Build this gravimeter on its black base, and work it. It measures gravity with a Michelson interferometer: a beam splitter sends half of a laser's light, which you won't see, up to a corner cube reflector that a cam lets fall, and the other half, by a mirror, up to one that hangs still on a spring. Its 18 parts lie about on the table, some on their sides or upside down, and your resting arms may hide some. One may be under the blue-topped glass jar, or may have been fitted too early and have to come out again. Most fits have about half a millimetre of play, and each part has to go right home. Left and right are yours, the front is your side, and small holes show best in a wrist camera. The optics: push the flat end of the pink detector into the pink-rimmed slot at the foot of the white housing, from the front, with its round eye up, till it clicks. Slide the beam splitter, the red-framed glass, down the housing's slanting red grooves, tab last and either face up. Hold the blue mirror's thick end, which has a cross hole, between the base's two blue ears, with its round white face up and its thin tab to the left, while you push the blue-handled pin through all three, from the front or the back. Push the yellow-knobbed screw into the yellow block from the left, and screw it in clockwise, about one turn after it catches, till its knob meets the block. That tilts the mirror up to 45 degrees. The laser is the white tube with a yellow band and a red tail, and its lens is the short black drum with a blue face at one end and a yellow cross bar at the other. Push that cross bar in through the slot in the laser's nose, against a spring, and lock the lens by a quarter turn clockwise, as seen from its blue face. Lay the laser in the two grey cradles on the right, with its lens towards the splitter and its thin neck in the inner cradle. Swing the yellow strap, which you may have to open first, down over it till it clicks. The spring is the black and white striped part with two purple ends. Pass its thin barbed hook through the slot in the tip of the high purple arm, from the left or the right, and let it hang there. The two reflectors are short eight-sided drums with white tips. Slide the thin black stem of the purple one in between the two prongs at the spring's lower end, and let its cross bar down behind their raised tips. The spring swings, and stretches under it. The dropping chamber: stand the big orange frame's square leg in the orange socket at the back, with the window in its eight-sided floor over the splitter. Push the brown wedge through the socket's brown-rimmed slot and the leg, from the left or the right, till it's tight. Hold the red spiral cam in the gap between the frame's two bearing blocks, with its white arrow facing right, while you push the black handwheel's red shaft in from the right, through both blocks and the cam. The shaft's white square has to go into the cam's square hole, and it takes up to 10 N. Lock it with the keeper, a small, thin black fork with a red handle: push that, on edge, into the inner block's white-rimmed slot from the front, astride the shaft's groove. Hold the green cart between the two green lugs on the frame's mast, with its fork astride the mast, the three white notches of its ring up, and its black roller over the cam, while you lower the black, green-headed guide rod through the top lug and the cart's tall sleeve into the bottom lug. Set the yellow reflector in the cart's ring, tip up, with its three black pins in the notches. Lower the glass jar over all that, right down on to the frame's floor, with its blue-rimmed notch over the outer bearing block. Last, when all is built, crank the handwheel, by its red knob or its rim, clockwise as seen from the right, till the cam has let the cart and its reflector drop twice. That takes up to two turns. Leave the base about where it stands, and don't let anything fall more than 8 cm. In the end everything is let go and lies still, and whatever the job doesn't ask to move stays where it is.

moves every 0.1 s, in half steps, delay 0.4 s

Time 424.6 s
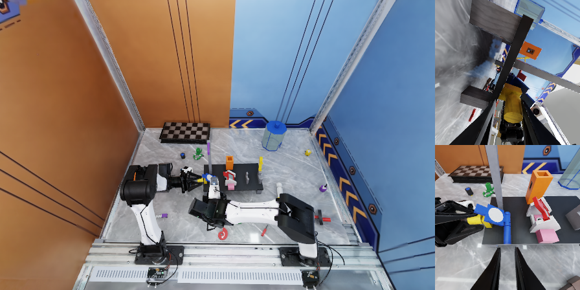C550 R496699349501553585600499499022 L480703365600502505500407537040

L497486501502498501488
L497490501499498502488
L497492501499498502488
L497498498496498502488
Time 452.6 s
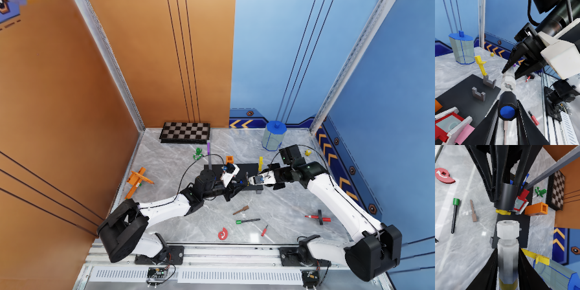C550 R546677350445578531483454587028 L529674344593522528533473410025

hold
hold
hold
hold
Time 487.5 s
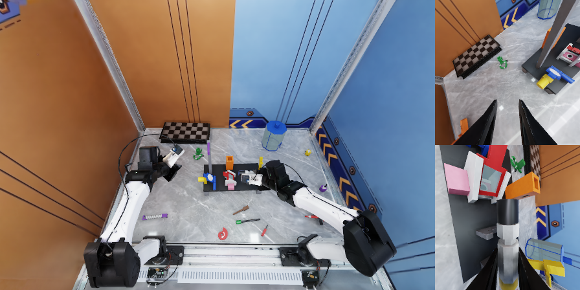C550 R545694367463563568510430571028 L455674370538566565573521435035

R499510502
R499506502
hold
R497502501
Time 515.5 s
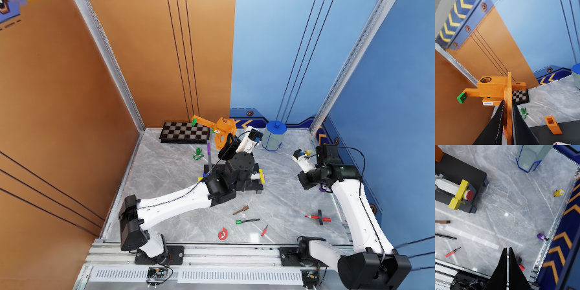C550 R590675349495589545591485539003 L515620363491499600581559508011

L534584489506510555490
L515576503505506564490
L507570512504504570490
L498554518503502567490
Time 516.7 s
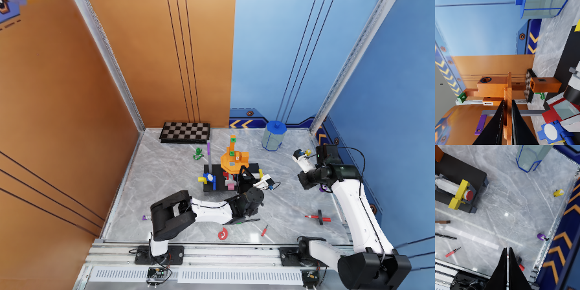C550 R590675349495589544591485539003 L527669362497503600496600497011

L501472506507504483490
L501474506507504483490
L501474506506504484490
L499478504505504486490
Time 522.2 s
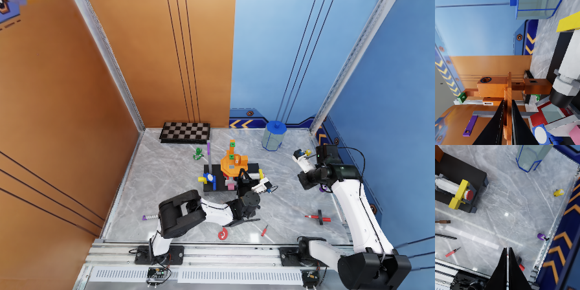C550 R590675349495589544591486539003 L528677363498501600498600499011

L498514499
L498516499
L498512499
L500514500
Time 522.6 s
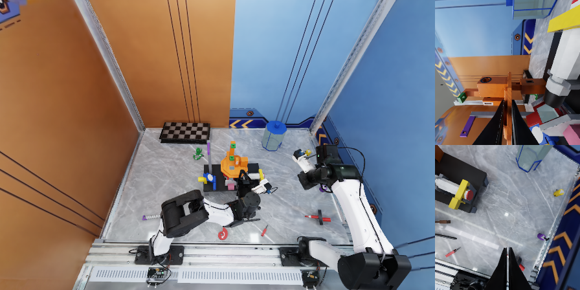C550 R590675349495589544591486539003 L528679363498501600497600499011

L500516500
L500516500
L498518499
L498518499
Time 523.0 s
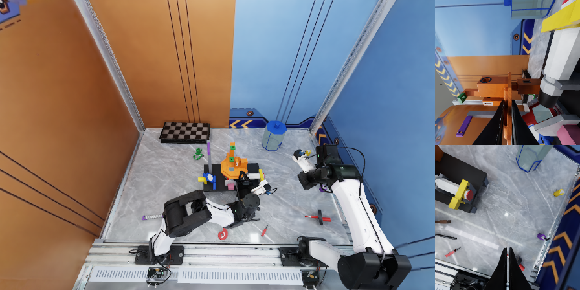C550 R590675349495589544591486539003 L528682363498501600497600499011

L500518500
L500518500
L500518500
L500518500
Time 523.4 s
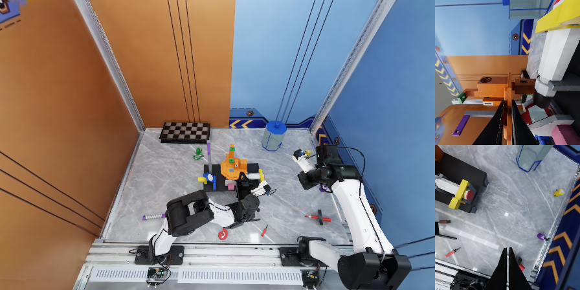C550 R590675349495589544591486539003 L528684363497501600498600499011

L500514500
L498510499
L498506499
L498506499
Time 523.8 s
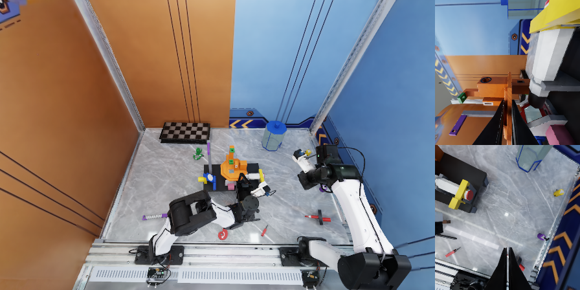C550 R590675349495589544591486539003 L528686363497501600499600499011

L500506500
L500506500
L500506500
L500506500
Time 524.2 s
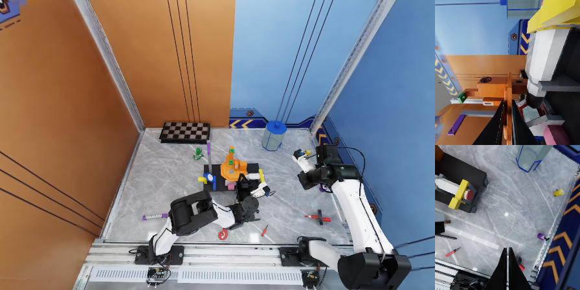C550 R590675349495589544591486539003 L528687363497501600499600499011

L500506500
L500506500
L500506500
L500506500
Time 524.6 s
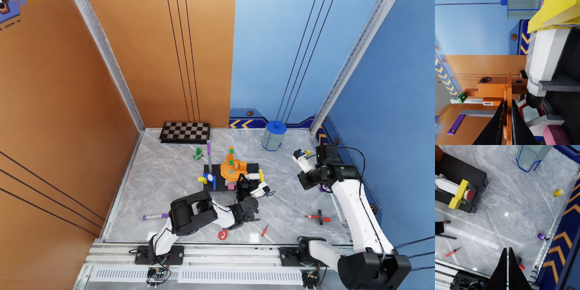C550 R590675349495589544591486539003 L528687363497500600500600500011

L500506500
L500506500
L499506502
L500506500
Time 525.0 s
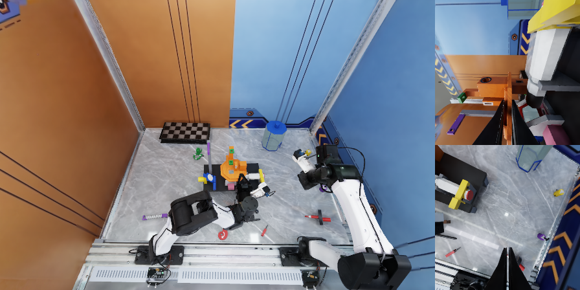C550 R590675349495589544591486539003 L528687363498500600500600500011

L500504500
L500504500
L500504500
L500504500
L500504500
L500504500
L500504500
L500504500
L500504500
L500504500499500502514
L500504500499500502509
L500502500499500502507
L500492500
L500492500
L500492500
L500492500
L500492500
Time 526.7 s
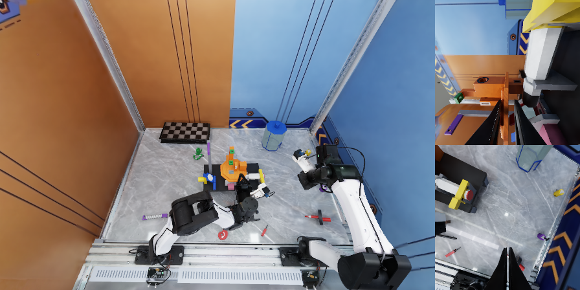C550 R590675349495589544591486539003 L527689363498501600500600499020

L500492500
L500494486
L500494476
L501494474
L502494468
L500494468
L497494469
L496492471
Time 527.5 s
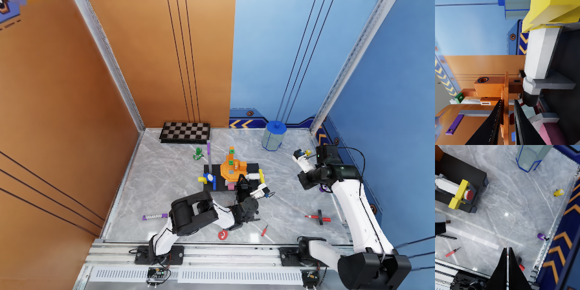C550 R590675349495589544591486539003 L528689362498501600499600499020

L495484479504496491500
L493484478504496491500
L493484481502498489500
L493482486503498488500
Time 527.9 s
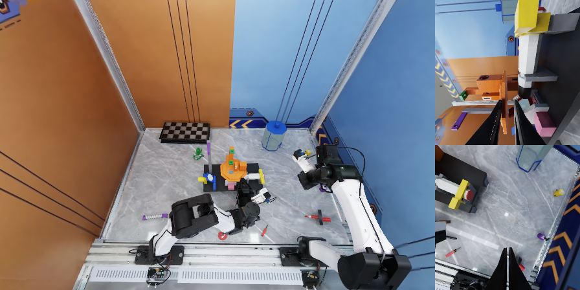C550 R590675349495589544591486539003 L529690357499502600495600498020

L492478494503496488500
L492474497503496485500
L494472498503496485500
L494472498504496483500
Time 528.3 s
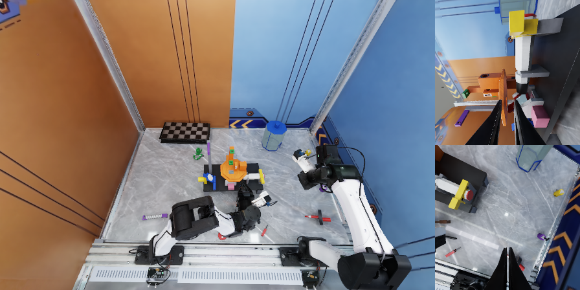C550 R590675349495589544591486539003 L529691354500502600493600498020

L496474499503496485500
L497480498503498488500
L499486497501498491500
L501492498502500494500
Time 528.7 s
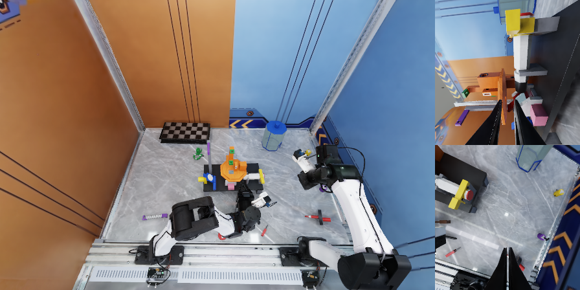C550 R590675349495589544591486539003 L528691354499502600493600498020

hold
hold
hold
hold
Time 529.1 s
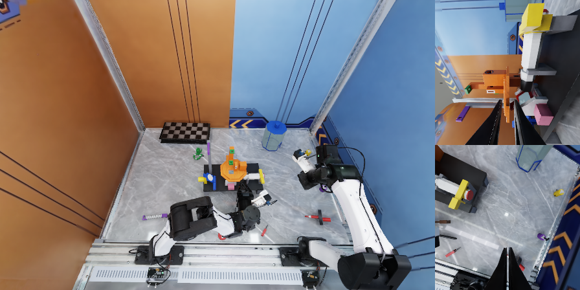C550 R590675349495589544591486539003 L528688354498501600498600499020

L502504501
L502504501
hold
L502504501
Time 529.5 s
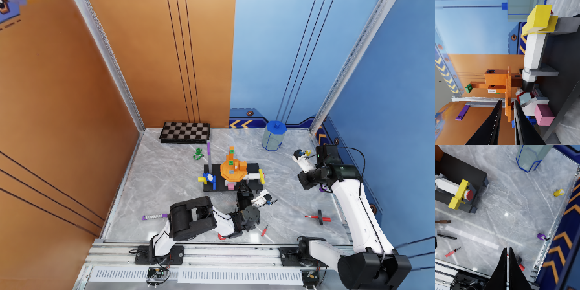C550 R590675349495589544591486539003 L528688354498500600500600500020

L502504501
hold
hold
hold
hold
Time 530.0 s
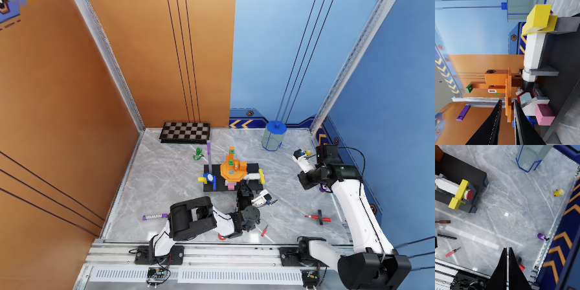C550 R590675349495589544591486539003 L528687354498500600500600500020

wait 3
R506496480493472486500
R511494462486446474500
R506484451491428467500
R496474452501418467500
R480478448513412470500
R466484446523408472500
R454504447527408475500
R447520450528410476500
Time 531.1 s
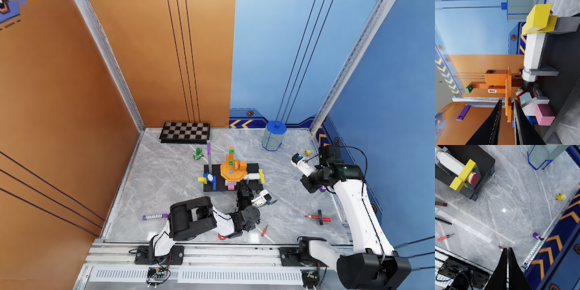C550 R592675344496592539578479558003 L528687354498500600500600500020

R443528464533412476500
R436530474539412478500
R433534481544416481500
R431538487546418482500
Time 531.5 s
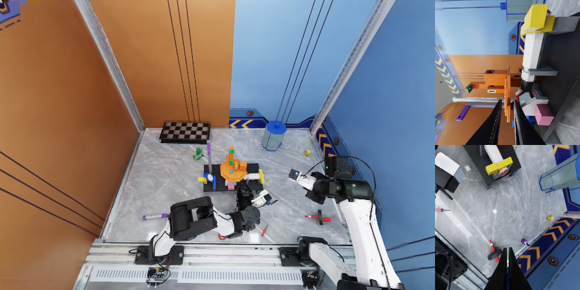C550 R589673335491587548545461580003 L528688354498500600499600499020

R429542498547422484500
R426544503549426488500
R425546507545436494500
R426546510540444498500
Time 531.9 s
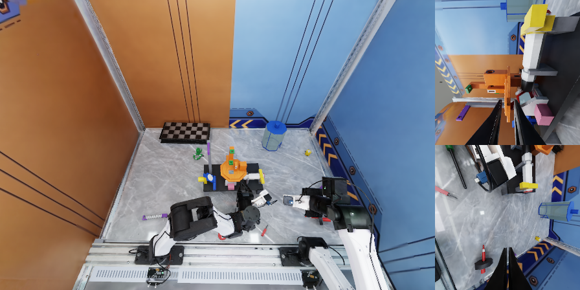C550 R581679328480579557506442582003 L528688354498501600499600499020

R428552502523452501500
R432556493509458504500
R453532498505474503500
R472506503507486504500
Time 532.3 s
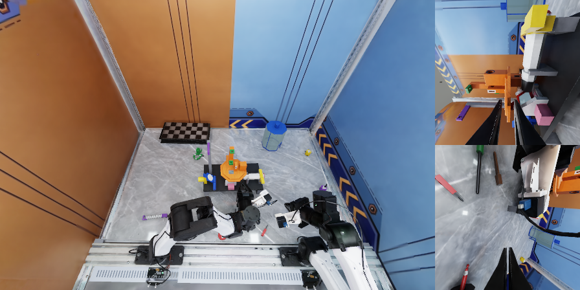C550 R571691326463570561475429566003 L528688354498500600499600500020

R484488509507494504500
R490490508504498505500
R492494504
R492494504
